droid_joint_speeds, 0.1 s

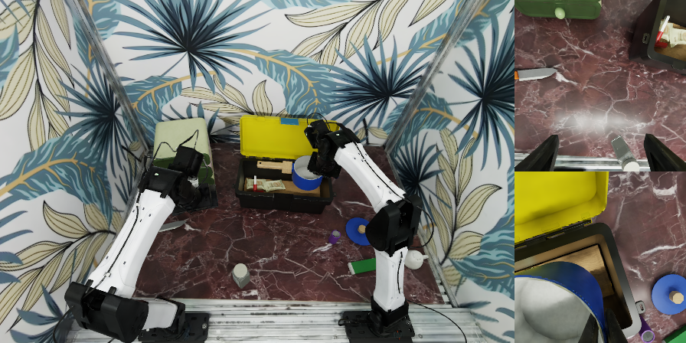R joints 22 120 122 -77 17 44, 441 -180 195, 32 -18 -93, -41 -91 4, 5. L joints -16 79 85 -75 -1 -26, 286 227 247, 33 -9 -94, 14 -98 15, 78. Camera -102 68 904, 61 -2 -79, -1 -100 1

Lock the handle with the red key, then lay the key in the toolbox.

[0.01, -0.02, -0.54, 0.43, 0.01, 0.08, 1.00, 0.00, 0.00, 0.00, 0.00, 0.00, 0.00, 0.13]
